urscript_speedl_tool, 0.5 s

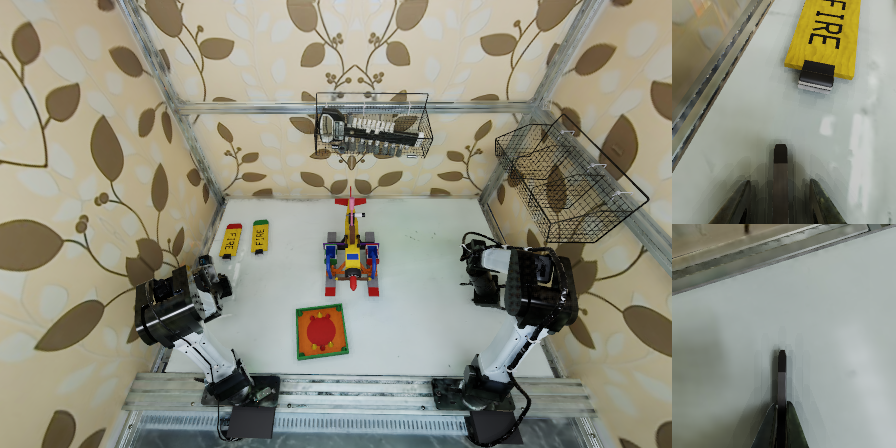R 483 856 368, 51 84 -19, -35 0 -94, 4. L -428 856 462, -23 64 73, 95 0 30, 36. Camera 871, -2 77 64, 100 2 0

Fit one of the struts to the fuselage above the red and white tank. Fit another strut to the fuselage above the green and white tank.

speedl(in_tool([0.006, -0.023, -0.024, 0.51, -0.03, 0.27]), a=5) # right
rq_move(255) # right
speedl(in_tool([-0.002, 0.000, 0.002, 0.00, 0.00, 0.00]), a=5) # left
rq_move(157) # left
